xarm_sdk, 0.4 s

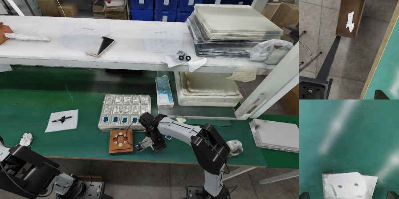R 240 -43 663, 1 1 -100, 85 53 1, 84. L 73 531 767, -2 0 -100, 97 22 -2, 60. Camera -69 -8 1466, 62 1 -79, 4 -100 2
right.set_servo_cartesian([240.2, -43.2, 662.5, 179.3, -0.3, 121.8])
right.set_gripper_position(773)
left.set_servo_cartesian([72.8, 531.4, 767.5, -178.8, -0.4, 103.0])
left.set_gripper_position(552)

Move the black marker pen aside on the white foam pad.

right.set_servo_cartesian([241.4, -44.1, 693.2, 178.6, -0.7, 121.8])
right.set_gripper_position(780)
left.set_servo_cartesian([101.0, 538.2, 774.2, -180.4, -2.1, 103.6])
left.set_gripper_position(560)
